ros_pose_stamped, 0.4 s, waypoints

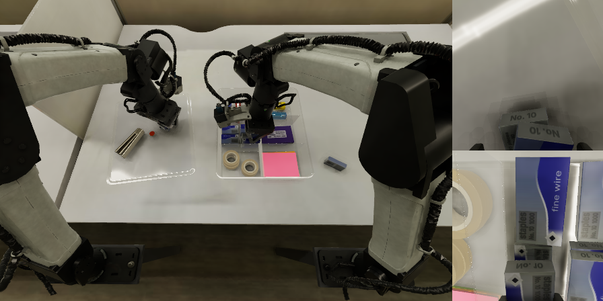R 328 -67 48, -18 11 -98, 98 3 -18, 28. L 389 195 30, 9 -5 -99, -43 -90 1, 62. Camera 51 1 548, 42 1 -91, 1 -100 -1
right_pose: {position: {x: 0.3276, y: -0.0669, z: 0.0478}, orientation: {x: -0.695, y: -0.711, z: 0.026, w: 0.105}}
right_gripper: {position: 0.0283}
left_pose: {position: {x: 0.3885, y: 0.1947, z: 0.0297}, orientation: {x: 0.974, y: -0.219, z: 0.051, w: 0.017}}
left_gripper: {position: 0.0622}

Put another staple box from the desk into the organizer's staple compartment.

right_pose: {position: {x: 0.3275, y: -0.0668, z: 0.0457}, orientation: {x: -0.696, y: -0.710, z: 0.031, w: 0.105}}
right_gripper: {position: 0.0137}
left_gripper: {position: 0.0624}
